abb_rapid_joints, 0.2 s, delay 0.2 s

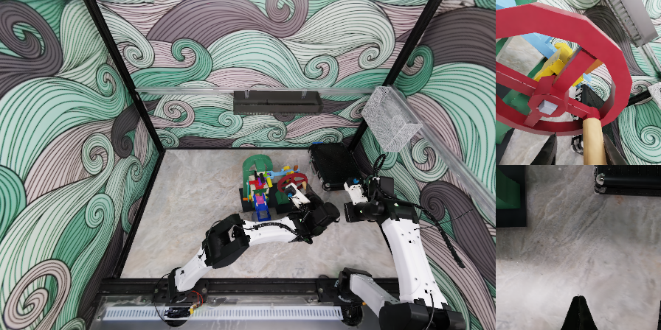R joints -10 59 59 -64 -9 -17, 235 -321 190, 46 6 -88, 14 -99 0, 0. L joints -72 128 101 0 -67 -74, 323 -170 203, 98 -4 -17, 10 -67 74, 40. Camera -126 57 887, 64 0 -76, 0 -100 0
T_ROB_R: MoveAbsJ [-10.3,59.4,59.4,-64.3,-8.6,-16.6], vmax, fine, tool0;
T_ROB_R: g_MoveTo 0.0;
T_ROB_L: MoveAbsJ [-71.6,128.4,100.6,0.4,-66.9,-73.8], vmax, fine, tool0;
T_ROB_L: g_MoveTo 39.6;

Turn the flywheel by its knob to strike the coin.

T_ROB_R: g_MoveTo 0.1;
T_ROB_L: MoveAbsJ [-71.5,129.0,101.3,-1.8,-67.0,-74.5], vmax, fine, tool0;
T_ROB_L: g_MoveTo 40.0;
